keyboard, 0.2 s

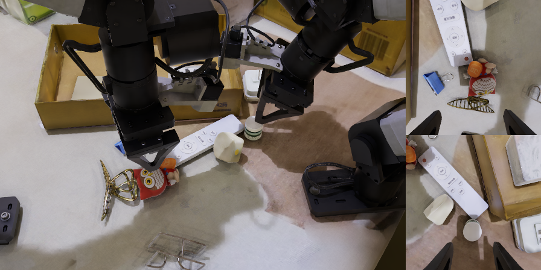R 91 493 472, -42 90 8, 17 0 98, 50. L -85 475 381, -1 100 1, 39 1 -92, 75. Camera 566, 0 77 64, 100 1 0

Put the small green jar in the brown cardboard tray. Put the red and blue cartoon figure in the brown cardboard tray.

R> d2 f10 s2 x1 L> d2 f4 s4 e2 x1
